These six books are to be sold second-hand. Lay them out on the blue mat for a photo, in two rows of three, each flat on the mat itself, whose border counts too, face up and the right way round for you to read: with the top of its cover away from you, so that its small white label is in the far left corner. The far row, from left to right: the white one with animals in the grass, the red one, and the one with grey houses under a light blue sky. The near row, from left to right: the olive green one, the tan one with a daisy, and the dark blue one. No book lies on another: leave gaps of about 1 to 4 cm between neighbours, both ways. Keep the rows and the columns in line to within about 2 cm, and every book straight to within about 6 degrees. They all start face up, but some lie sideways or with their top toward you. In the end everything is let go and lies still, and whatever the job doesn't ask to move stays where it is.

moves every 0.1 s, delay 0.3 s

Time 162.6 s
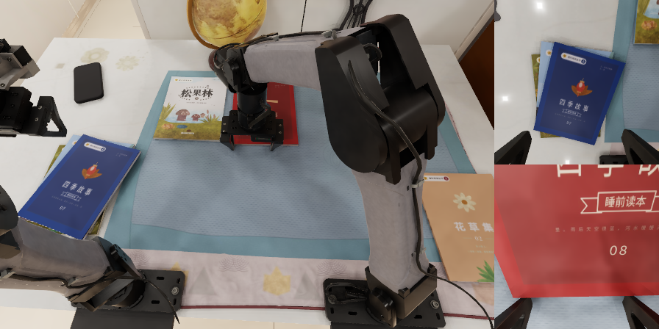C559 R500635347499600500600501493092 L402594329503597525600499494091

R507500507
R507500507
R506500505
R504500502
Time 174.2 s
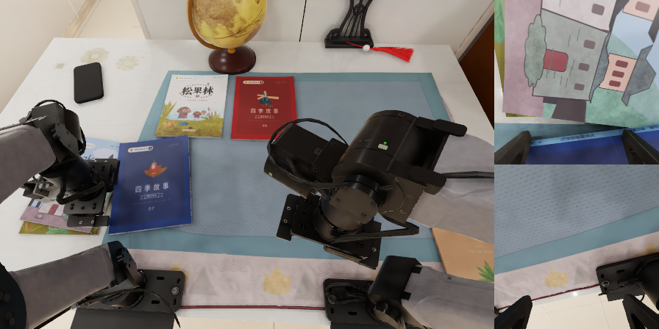C559 R527612282500600500594500465092 L423632309491599508497491600091

L525504479492500492500
L524504479493500492500
L523504479493501492500
L519504479493501492500
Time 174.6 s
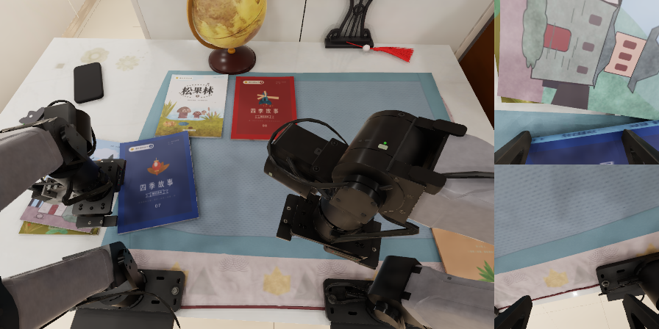C559 R527612282500600500594500465092 L426632309493599508495491599091

L517504479492501493500
L517504480492501493500
L516504480492501493500
L516504479492502493500
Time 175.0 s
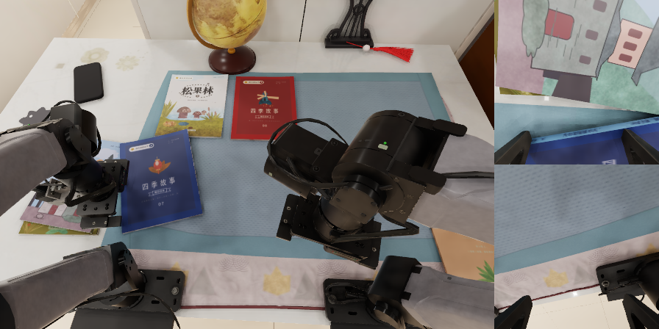C559 R527612282500600500594500465092 L427633309493599508494491599091

L514504480492502493500
L513504480493502494500
L511503481493502495500
L511503481493502495500
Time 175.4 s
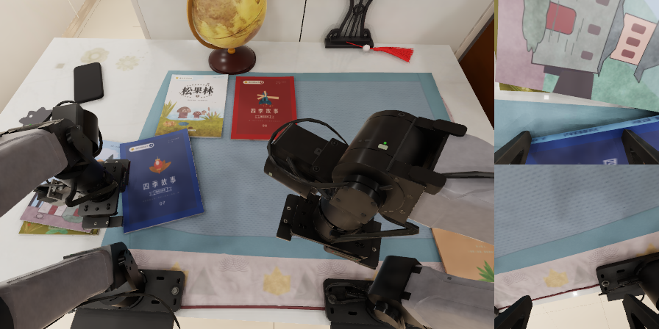C559 R527612282500600500594500465092 L428633309494599508494491599091

L509503482492502496500
L509503483492502496500
L508503484493501496500
L508503484493501496500
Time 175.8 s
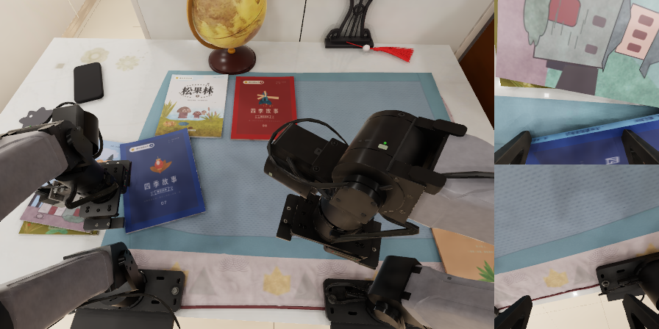C559 R527612282500600500594500465092 L429633308496600508494491599091

L507503484493501497500
L507503484493501497500
L507503484493501497500
L507503484493501497500
L507503484493501497500
L507503484493501497500
L507503484493501497500
L507503484493501497500
L507503484493501497500
L506503484493501497500
L506503484493501497500
L506503485493501497500
L506500484493501497500
L506496485493501497500
L506488485493501497500
L505481486494501498500
L502475491496501499500
L497469501
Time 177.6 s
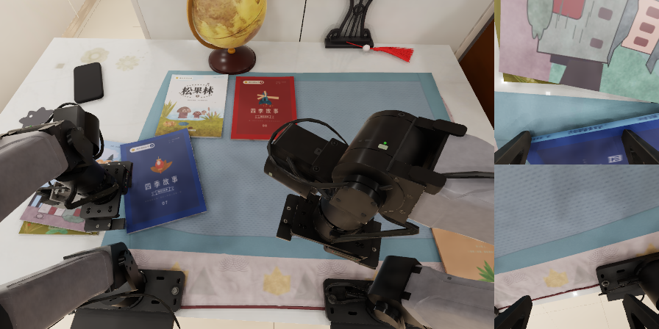C559 R527612282500600500594500465092 L431632306499600505494495600091

L494465512505501503500
L492463517507501504500
L491464524508500505500
L492465530508499505500
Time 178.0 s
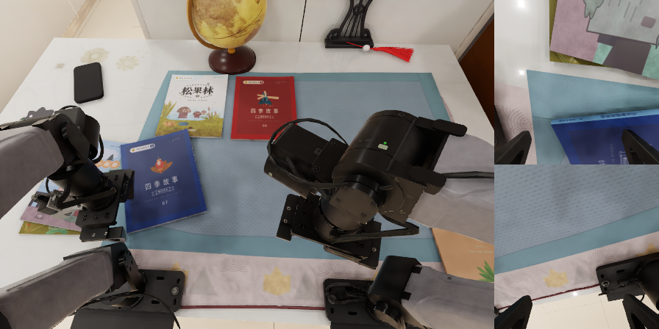C559 R527612282500600500594500465092 L434628300504600495494506600091

L493470545509497505486
L494476556510494505486
L494482569513491505471
L494485578516490506478
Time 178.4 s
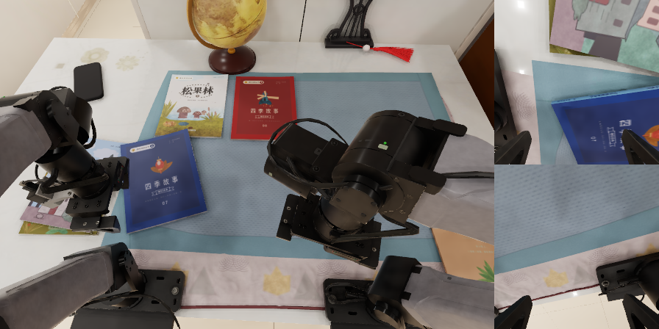C559 R527612282500600500594500465092 L434620304504600495495505600085

L494486588519489506467
L494487593520488505478
L493486595519487505467
L493486595517488504478
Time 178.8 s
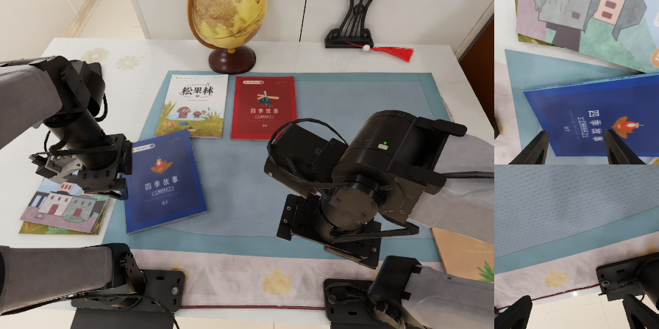C559 R527612282500600500594500465092 L436619318503600494489506599046

L494488590515489504476
L495491584513489504486
L495498568511491504500
L494502556509493504500
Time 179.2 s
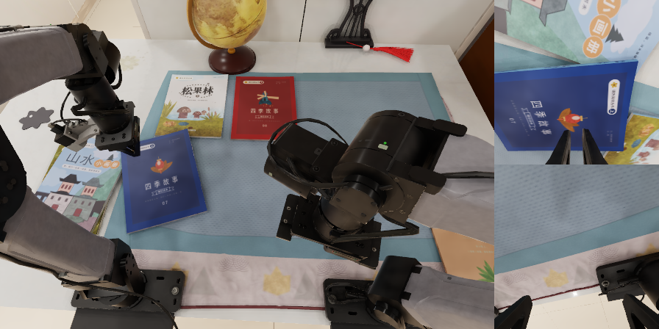C559 R527612282500600500594500465092 L436619340502600499480501598002

L492506541507495503500
L492507535506496503500
L492506531507497504500
L492505530507498504500
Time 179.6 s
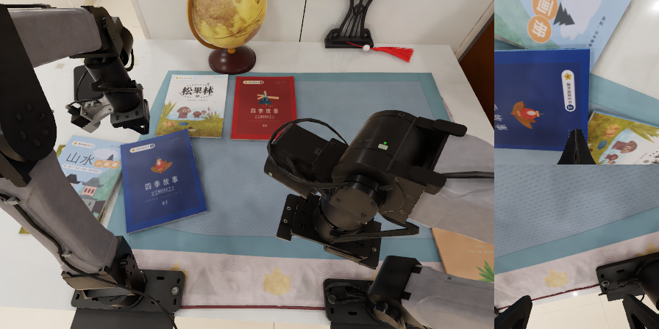C559 R527612282500600500594500465092 L437623351503600497474504597000

L492503531509498504500
L492502531510498504500
L492501532512499504500
L492500531512499504500
